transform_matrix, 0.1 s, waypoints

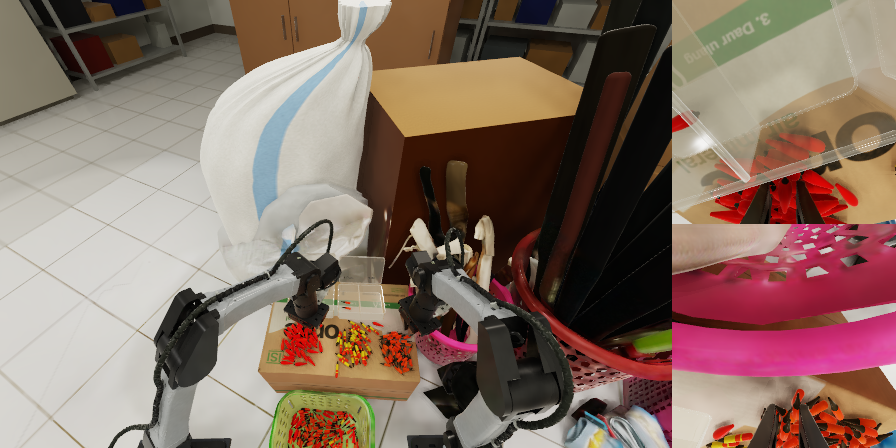R 264 -240 27, -6 16 -99, -90 -43 -1, 16. L 283 30 31, -1 1 -100, -47 -88 0, 19. Camera -91 -52 800, 70 0 -71, -1 -100 -2
right matrix: 0.425 -0.903 -0.062 0.264 -0.889 -0.430 0.156 -0.240 -0.168 -0.011 -0.986 0.027; gripper: 0.016
left matrix: 0.880 -0.475 -0.010 0.283 -0.475 -0.880 0.008 0.030 -0.013 -0.002 -1.000 0.031; gripper: 0.019

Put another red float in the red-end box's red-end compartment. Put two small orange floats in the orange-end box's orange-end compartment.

right matrix: 0.423 -0.902 -0.089 0.257 -0.889 -0.432 0.155 -0.240 -0.178 0.014 -0.984 0.021; gripper: 0.015
left matrix: 0.882 -0.470 -0.013 0.284 -0.470 -0.882 0.010 0.029 -0.016 -0.003 -1.000 0.031; gripper: 0.020
